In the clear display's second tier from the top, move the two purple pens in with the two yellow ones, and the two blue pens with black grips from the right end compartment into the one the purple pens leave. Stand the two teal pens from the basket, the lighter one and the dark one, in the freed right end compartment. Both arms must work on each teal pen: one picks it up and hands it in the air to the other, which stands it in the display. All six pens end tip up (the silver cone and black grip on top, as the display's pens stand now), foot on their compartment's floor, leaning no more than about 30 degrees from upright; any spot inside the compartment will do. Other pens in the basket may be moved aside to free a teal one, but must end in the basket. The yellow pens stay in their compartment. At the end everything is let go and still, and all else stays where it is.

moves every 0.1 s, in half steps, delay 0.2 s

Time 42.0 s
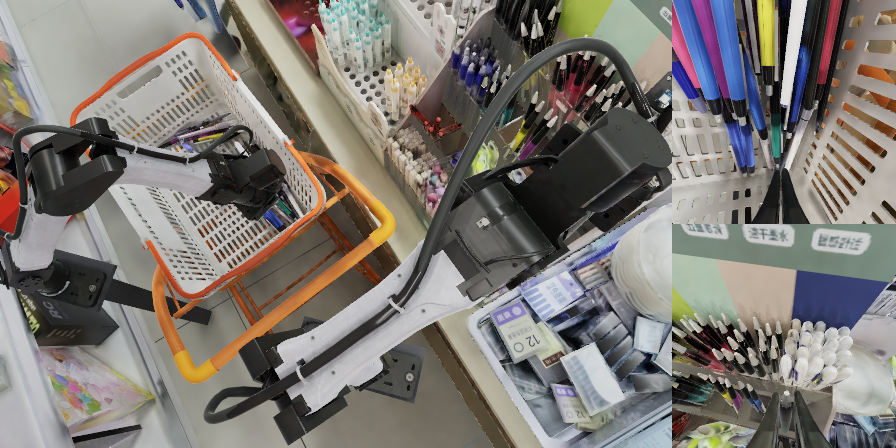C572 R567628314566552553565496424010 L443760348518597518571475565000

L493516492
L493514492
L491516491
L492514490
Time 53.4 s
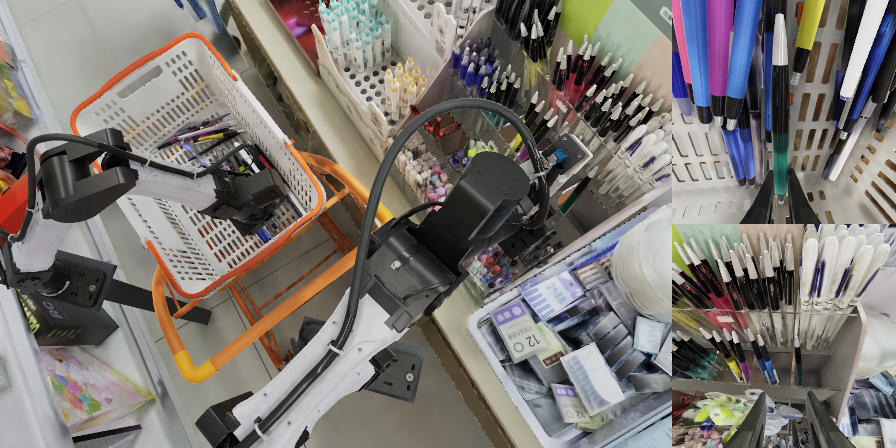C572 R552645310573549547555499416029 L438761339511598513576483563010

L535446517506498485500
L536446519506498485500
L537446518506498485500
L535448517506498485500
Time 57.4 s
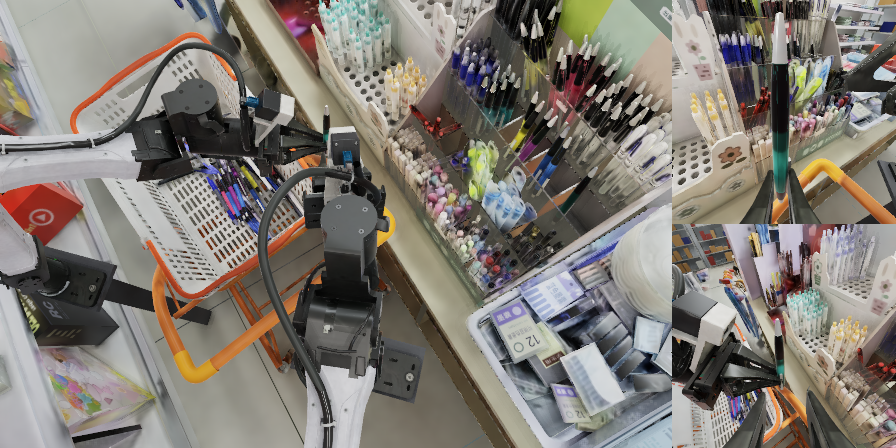C572 R486651324487532594599513509029 L484668336598519497497498400010

L510538485501510506500
L511538487499508507500
L508532489500506504500
L505516493
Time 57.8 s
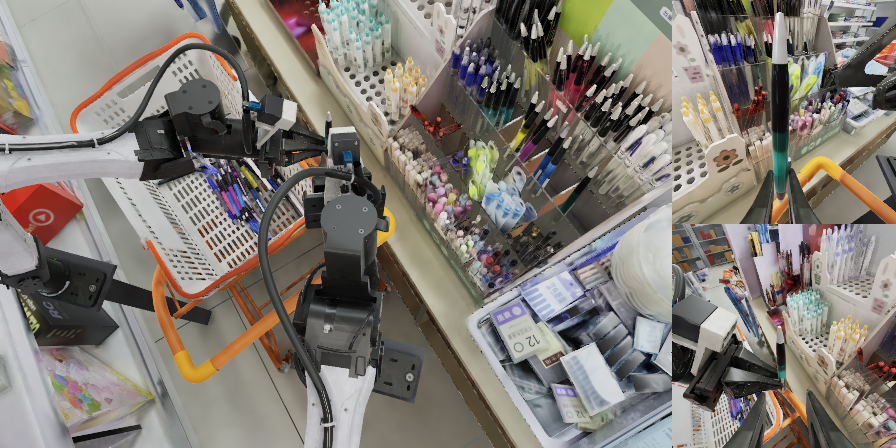C572 R486651324487532594599513509029 L484672335598521494494499400010

L503504496
hold
hold
hold
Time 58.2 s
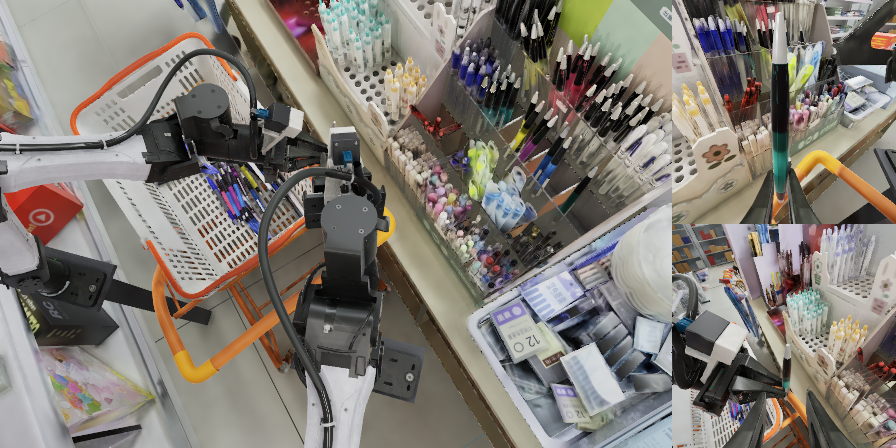C572 R486651324487532594599513509029 L485673334597522492492499400010

R497506520
R496512539
R495524549
R494530547494500501500
R495522537
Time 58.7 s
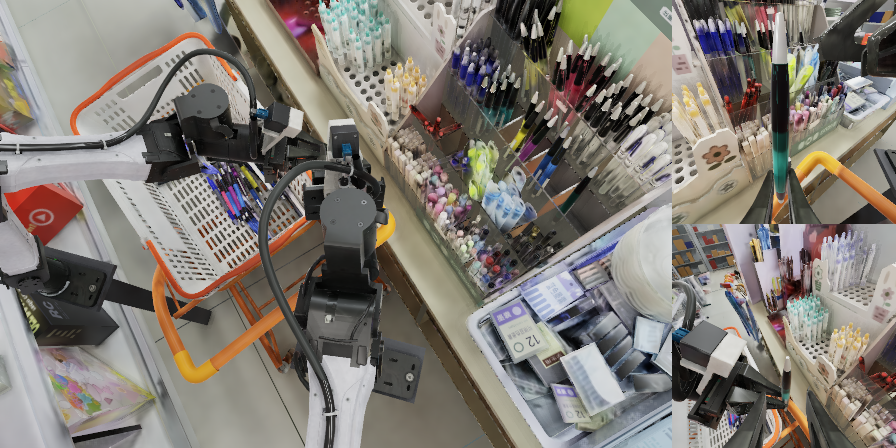C572 R485651329487530594599512510029 L485673334597521492492499400010

R495516528
R496510518
R497508511
R498504505497500499494
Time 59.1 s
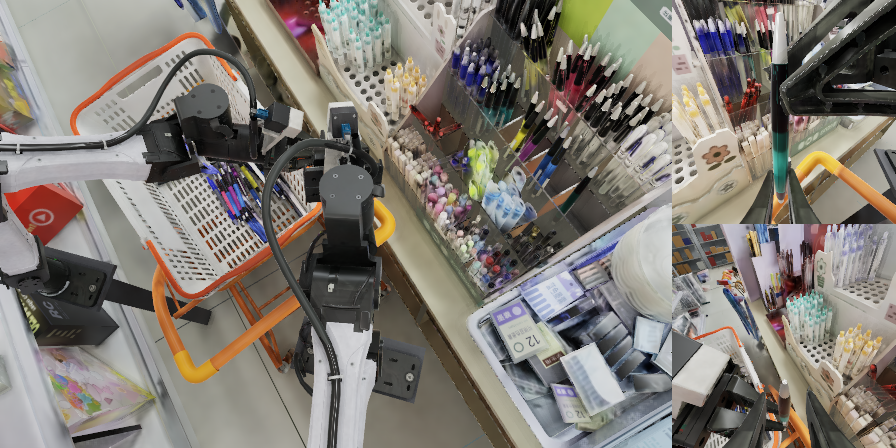C572 R485654335487532594599513510029 L485673334597521492492499400010

R497502502498500501494
R496500500500500500489
R496498500500500500489
R497498499500500500490
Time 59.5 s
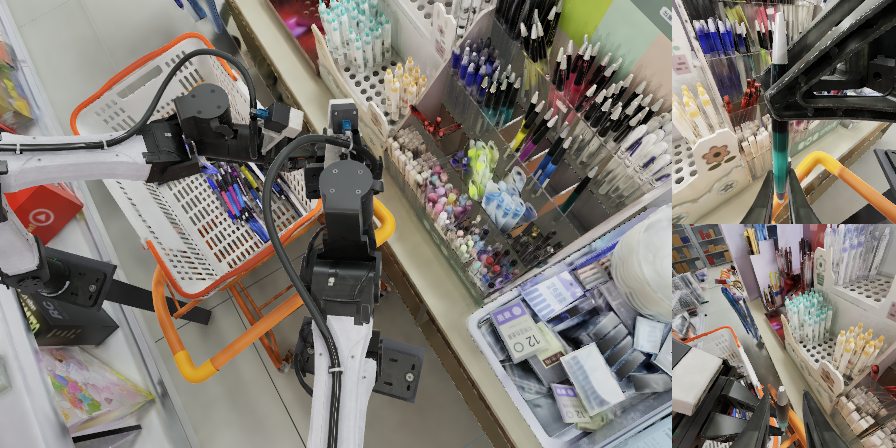C572 R485655335487532594599513509017 L485673334597521492492499400010

R497498499500500500492
R500498500500500500494
R500498500500500500494
R500498500500500500495
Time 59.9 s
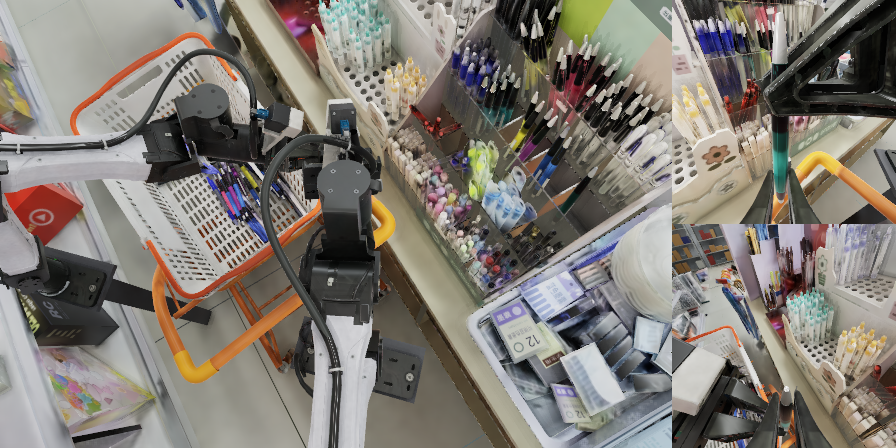C572 R484655335487532594599513510010 L485673334597521492492499400010

R500498500500500500495
R500498500500500500504 L500500500498500501519
L500500500498500501519
L500500500498500501511
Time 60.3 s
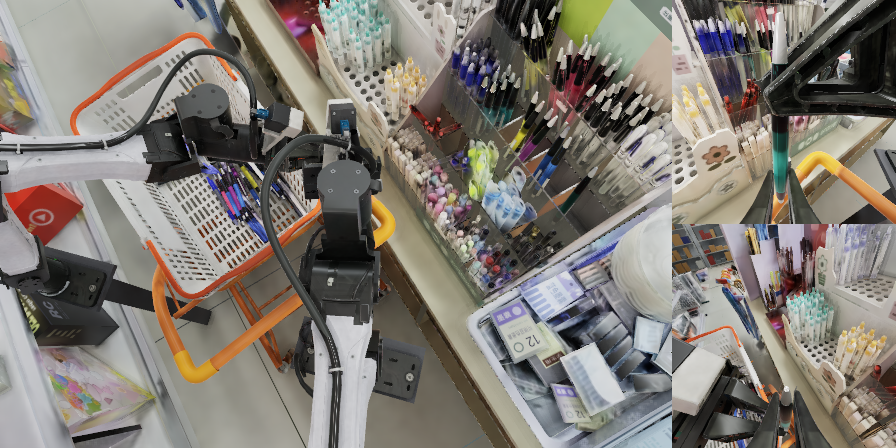C572 R484655335487532594599513509010 L485673334597521492492499400017

hold
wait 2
R518482495500502500500 L474496503
R535466492499504498500 L450492505
R573432475498520497500 L422488504
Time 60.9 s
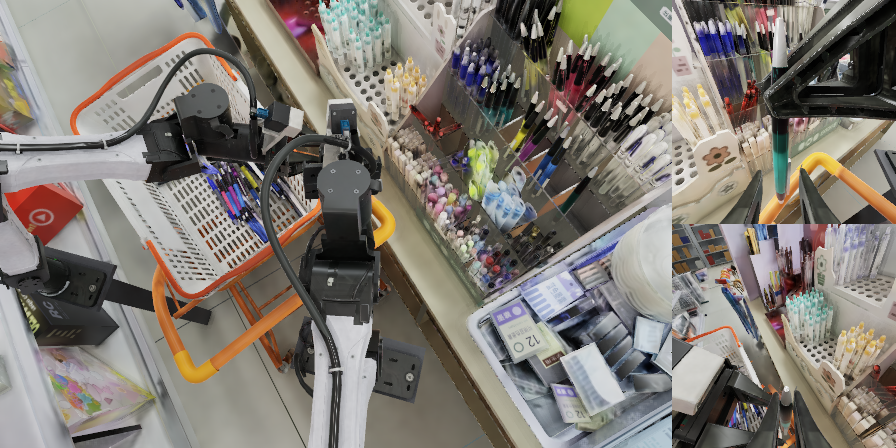C572 R486656335488535593599514507010 L484673334597521492492499400028

R597408460499532494500 L404476505
R613400449500540491500 L396466510
R617400447499542489500 L394468506
R616402445499542489500 L410480502
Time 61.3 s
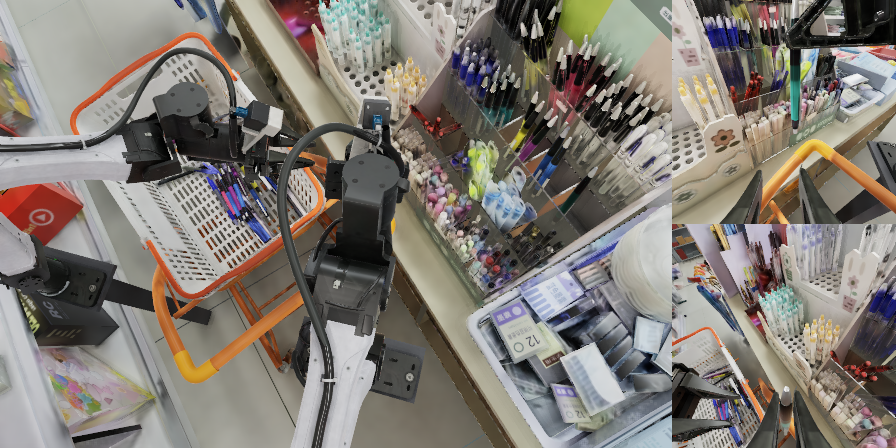C572 R503645328509542591598513484010 L472670336597521493493498400028

R617408447494540490500 L427490497
R620420449492540490500 L453502494
R623424450491540489500 L468508492
R621442451489546488500 L476510495
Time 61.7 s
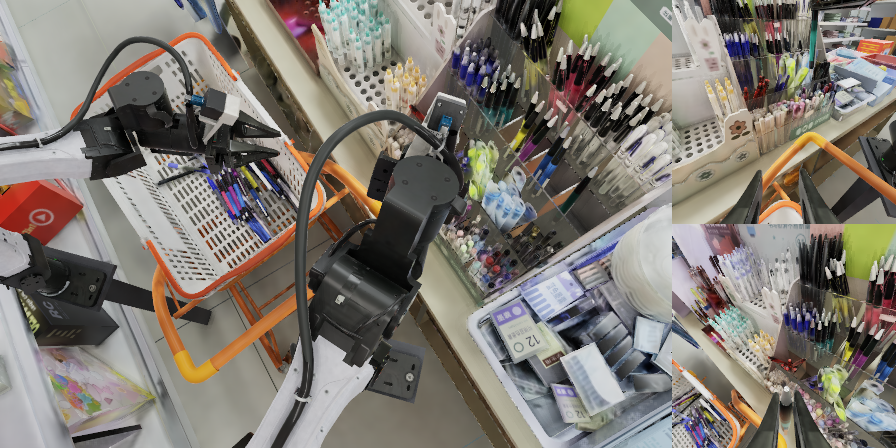C572 R524632319535546582589509456010 L464667337598520493493497400028

R624452452488552486500 L479508496
R631468448483560486500 L477508497
R643480441482568487500 L478508498
R636490445483564489500 L483502498
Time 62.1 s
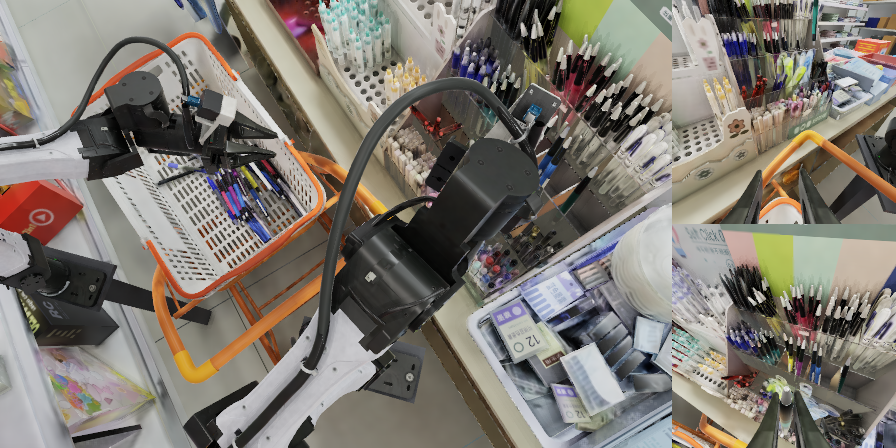C572 R542626315554549568577504437010 L463667336597521492492497400028

R627494452485558490500 L492498498
R607498470492538490500 L496500497
R590500484498524492500
R553496489501512493500
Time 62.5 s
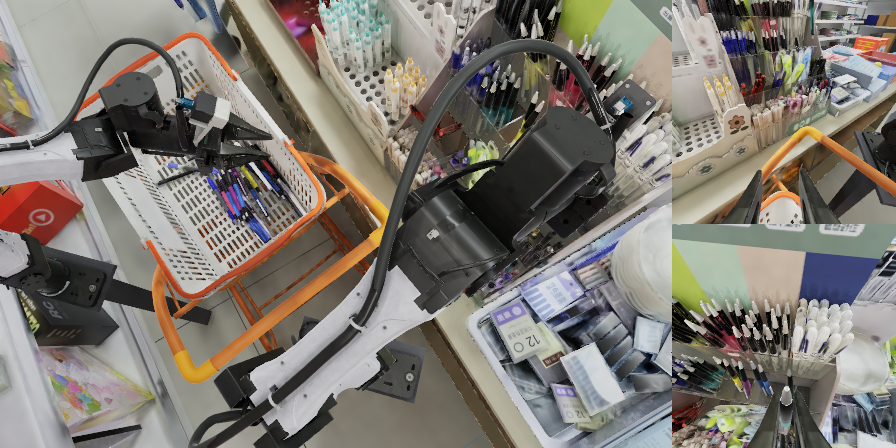C572 R563629312571554546557494418010 L461667336597521491492498400028

R527490492502506495500
R513482490503504494500
R509484491502502495500
R510484492502502495500
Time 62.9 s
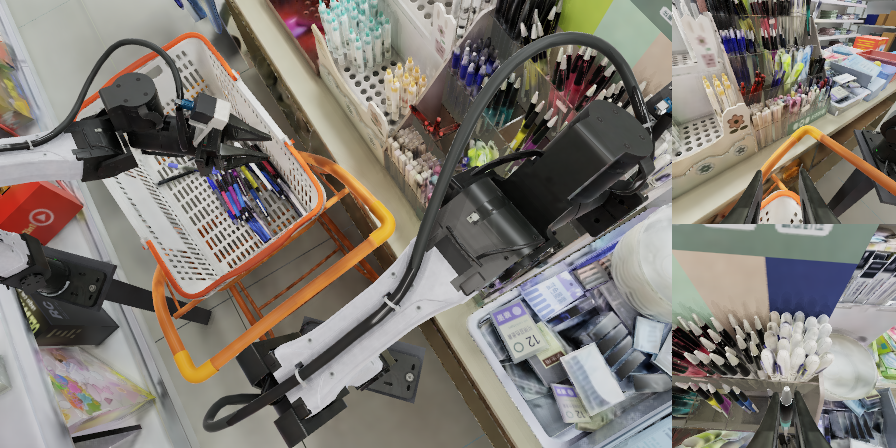C572 R568630311573554542553494416010 L461668336597521491491498400028

R510484492502502495500
R506484494
R503488498
R502494499
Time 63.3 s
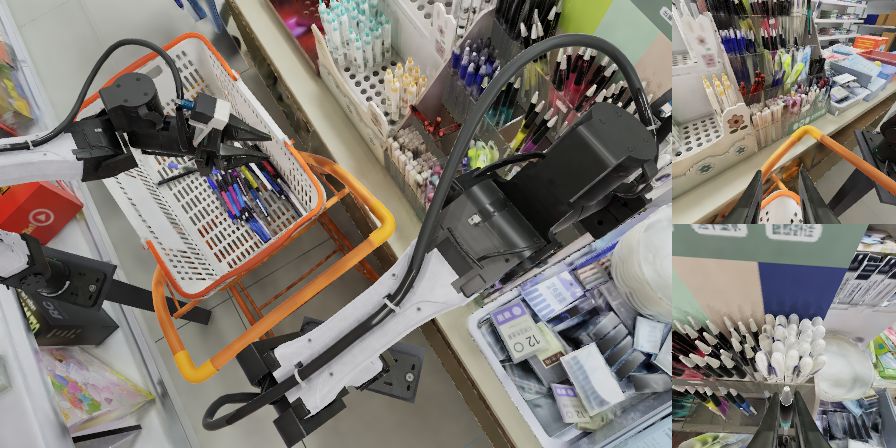C572 R569629310574552542552494415010 L461668336597521491491498400028

hold
hold
hold
hold
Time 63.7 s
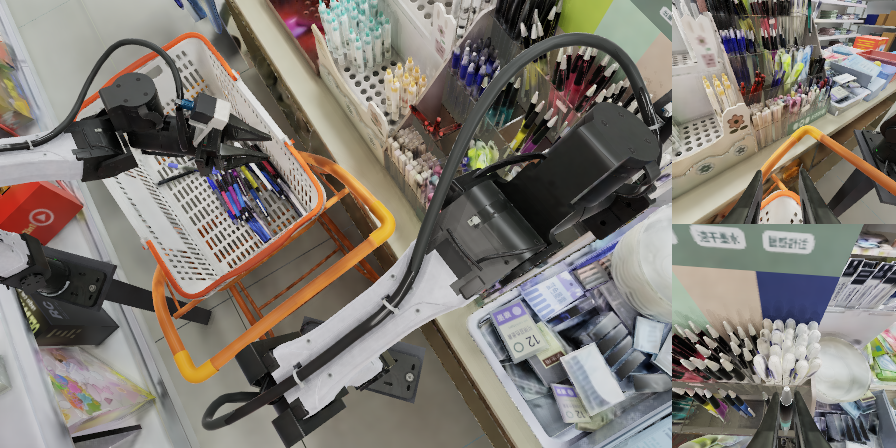C572 R570628310575552542552493415010 L461668336597521491491498400028

R502532503
R505564504
R498608501
R494624497495500507500
R490622494497500506500
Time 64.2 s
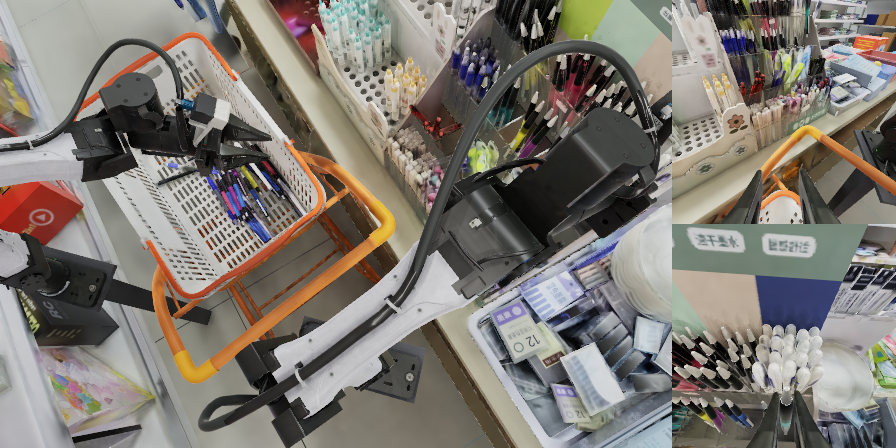C572 R572634311576548543552493415010 L461668336597521491491498400028

R486618492497500506500
R484602493497500506500
R486586492497500506500
R486562492
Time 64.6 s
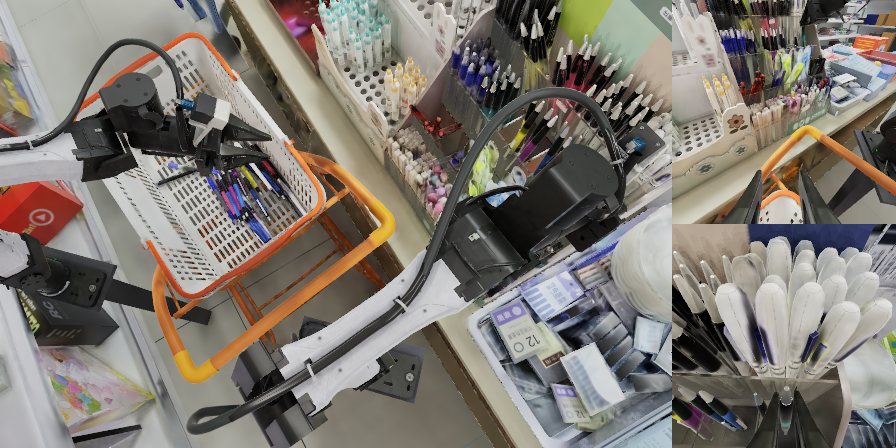C572 R572652312576549542552493415010 L461668336597521491491498400028

R486548492
R487534493
R487528493
R487524493497500504514
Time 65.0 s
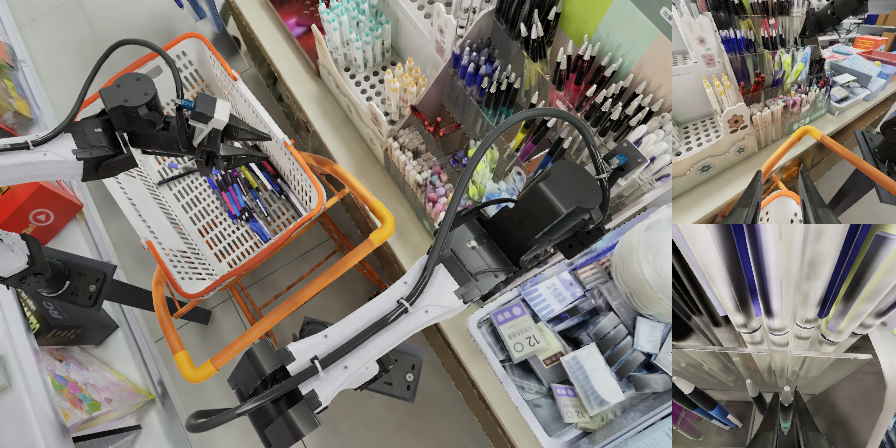C572 R572656311576549542552493415010 L461668336597521491491498400028

R487522493497500504508
R487522493
R487522493
R491518496
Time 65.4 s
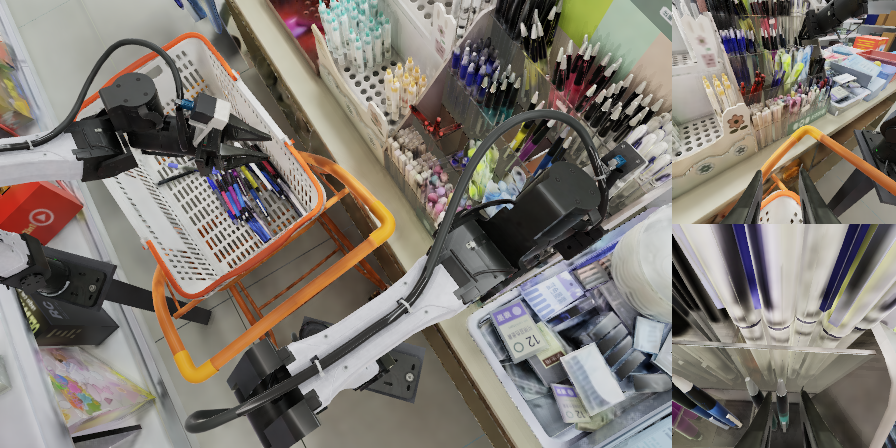C572 R571657311576550542552493415018 L461668336597521491491498400028

R495512498
R497506499
R482484492
R467466482
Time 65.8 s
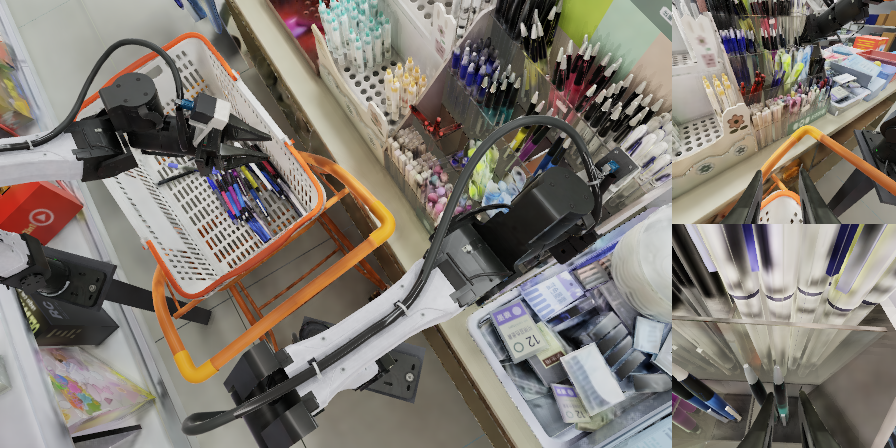C572 R570659310575551542552493415018 L461668336597521491491498400028

R455446477
R457426480504500495500
R455420497510498492512
R448426513512496493512
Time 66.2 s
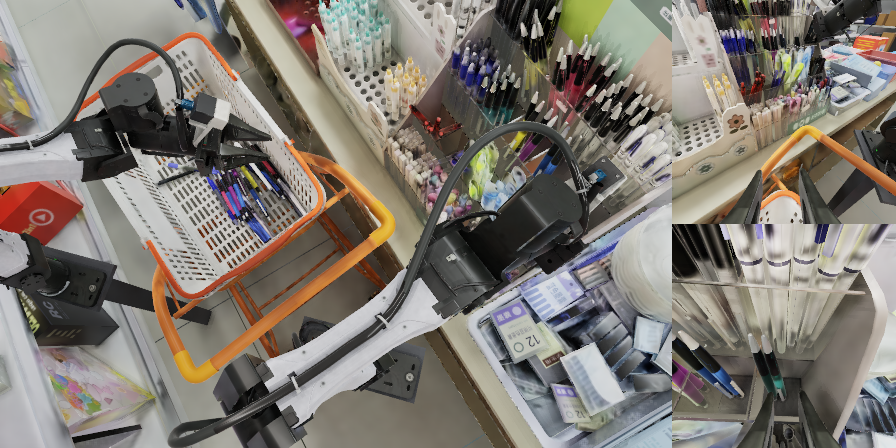C572 R562655306574554541553493415020 L461668336597521491491498400028

R443438525515496498506
R441444530516498500500
R463454520513502499500
R486464508511506499500
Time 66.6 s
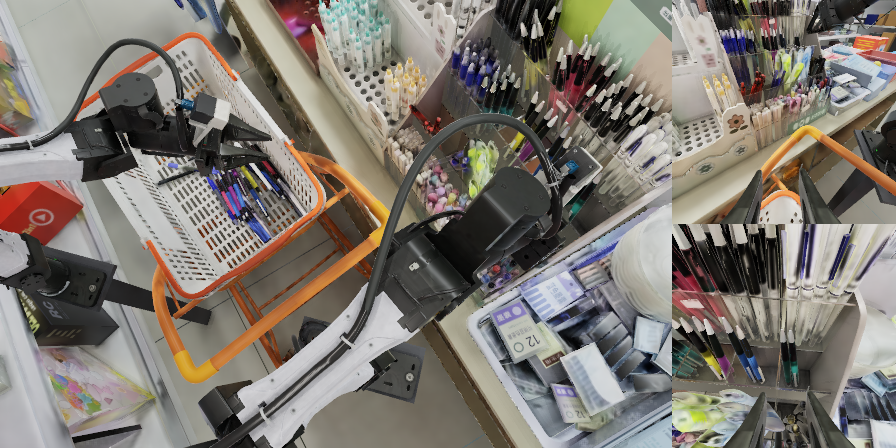C572 R552649310571552547557496418029 L461668336597521491491498400028

R501472497508508498500
R502476499506504499500
R500476500
R499476503
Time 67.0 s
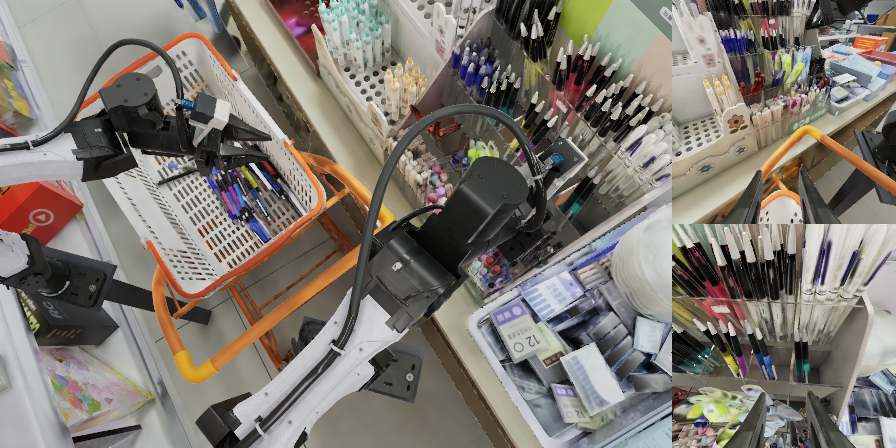C572 R552647310572551547556498417029 L461668336597521491491498400028

R499482503
R501490502
hold
hold
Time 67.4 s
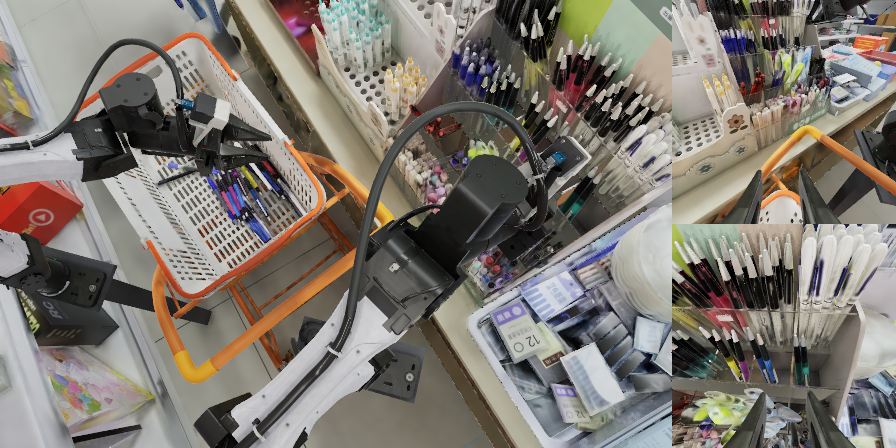C572 R551645310573549548555499416029 L461668336597521491491498400028

hold
hold
hold
hold
